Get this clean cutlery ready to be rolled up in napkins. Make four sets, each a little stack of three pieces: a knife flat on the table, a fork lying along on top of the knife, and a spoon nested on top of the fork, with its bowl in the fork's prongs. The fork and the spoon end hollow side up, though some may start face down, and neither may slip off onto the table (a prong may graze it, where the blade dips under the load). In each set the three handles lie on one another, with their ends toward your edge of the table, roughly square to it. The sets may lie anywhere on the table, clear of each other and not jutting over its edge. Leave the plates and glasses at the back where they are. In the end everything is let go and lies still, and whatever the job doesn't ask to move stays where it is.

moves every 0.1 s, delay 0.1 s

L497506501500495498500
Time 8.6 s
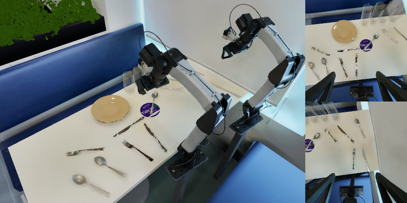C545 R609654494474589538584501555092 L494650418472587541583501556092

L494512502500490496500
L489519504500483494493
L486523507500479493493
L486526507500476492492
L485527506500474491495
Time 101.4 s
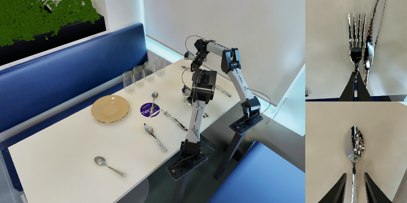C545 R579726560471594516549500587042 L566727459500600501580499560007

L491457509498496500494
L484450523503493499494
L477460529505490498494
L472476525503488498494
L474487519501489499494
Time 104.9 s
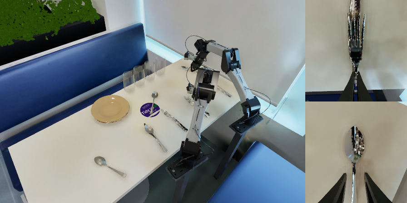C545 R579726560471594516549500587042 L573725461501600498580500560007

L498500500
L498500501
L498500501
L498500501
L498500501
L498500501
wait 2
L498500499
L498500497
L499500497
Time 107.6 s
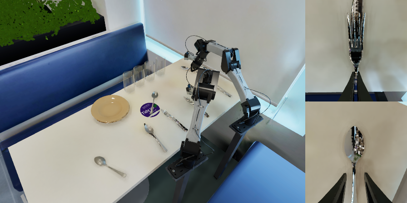C545 R579726560471594516549500587042 L573726461500600498580502560007

L501498501501500499539
L501497501501501499524
L501496503
L501497503
L501498502
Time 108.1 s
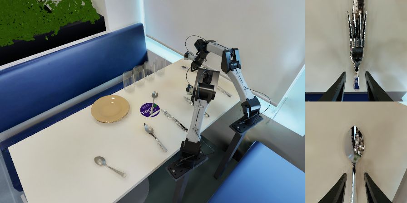C545 R579726560471594516549500587042 L572726460500600497580502560044

L501498502
L500498502
L500499502
L501487502
L501475502
L500461503
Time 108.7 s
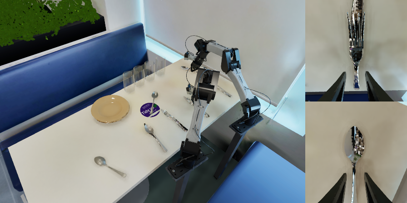C545 R579726560471594516549500587042 L572724459500600496580502560044

L500453505
L490463497504499501500
L480477487504499502500
L470491476502498504500
L462501471500497505500
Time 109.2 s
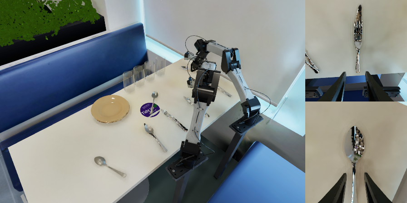C545 R579726560471594516549500587042 L569709456501600501580498560044

L461504472501496506500
L461504471501497507500
L461503471501497507500
L461503472501497507500
L461504472501497507500
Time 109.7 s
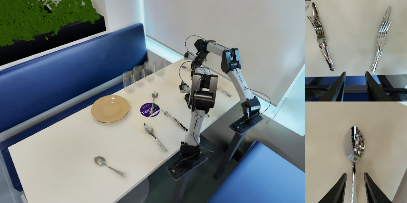C545 R579726560471594516549500587042 L555709444497600504577499564044

L461505471501498507500
L462504471501498507500
L462504471501498507500
L462504471501498507500
L462505470500498506500
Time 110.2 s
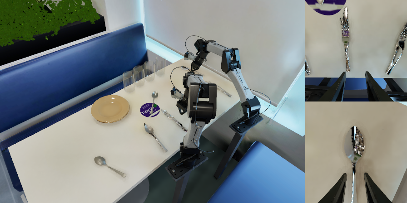C545 R579726560471594516549500587042 L542709432492599510574499567044

L462505470500498506500
L463505470500499506500
L464505469500499507500
L464505469499499507500
L464505469499500506500
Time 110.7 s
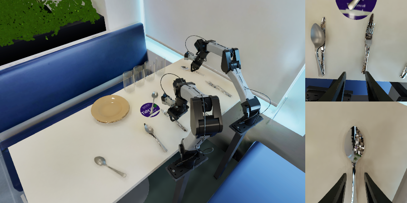C545 R579726560471594516549500587042 L528708421487598514570499571044

L464506469499500506500
R499500500500500501460 L465506469498501505500
R499500501500501500460 L467506469498501505500
R499500500500501500486 L469506469498502504500
R499500500500500500495 L471506469498502503500
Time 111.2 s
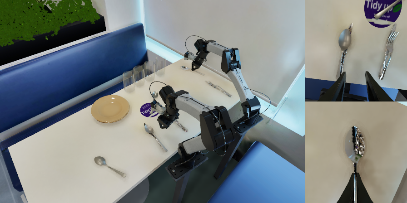C545 R579726560470594516549500587007 L512708408478596517565502576044

R499500500500500500495 L472506470499503502500
R499500500500500500495 L472507471499503501500
R499487500 L473507471499504501500
R500475500 L474507472500505500500
R500462499501501501495 L475507473500505500500
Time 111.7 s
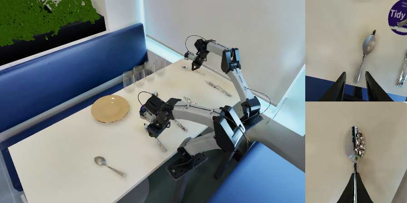C545 R579723559471595514549502587007 L498708396472594518561503579044

R500461496502502501494 L476507475501505500500
R501477494 L486509485500506498500
R505475484 L485508485501505498500
R509468475503502501495 L480507481502503499500
R512469465503503501494 L473506476502502500500
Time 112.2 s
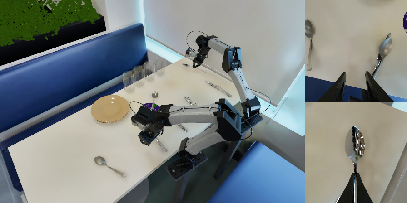C545 R581717554472595513550503586007 L488709386469593519560504580044

R513474463503503501494 L471504476503502500500
R515485459502503501495 L468500477504503501500
R516494458500503500494 L465498477504503503500
R516496457499503499495 L465498478504503503500
R515494459500503500495 L466500477505502503500
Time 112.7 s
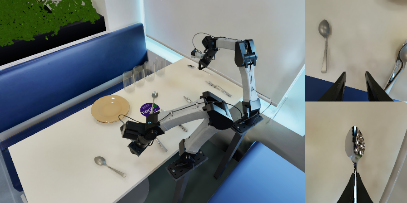C545 R588711537472594517554501584007 L476710374466592521557503582044

R515493460501503500495 L465500476505501503500
R514492460502503500495 L465500476505501503500
R514493460501503500494 L465500476505501503500
R513495459 L465501476505501503500
R513496459501503500494 L469511477505500502500
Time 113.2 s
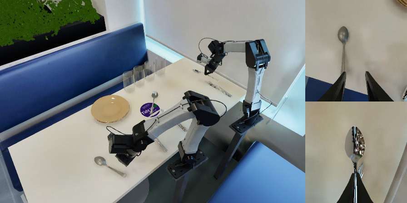C545 R595709521472594518557501582007 L462710363461589523555502583044

R512497460 L474521479505500502500
R507497473 L486520488504500500500
R507499478501502500494 L493523493504500498500
R508503478 L496525496503500499500
R509504476500502499495 L500531496503499497500
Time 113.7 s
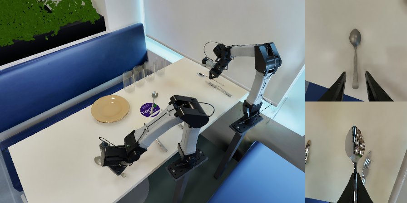C545 R600709508473594520560501580007 L454715356456586524554505584044

R506501483 L507530499504499495500
R505504492501502500495 L508528501504499495500
R505508497 L506525501504500496500
R506510498500502500495 L506525502504500495500
R506510497 L507524502504500495500
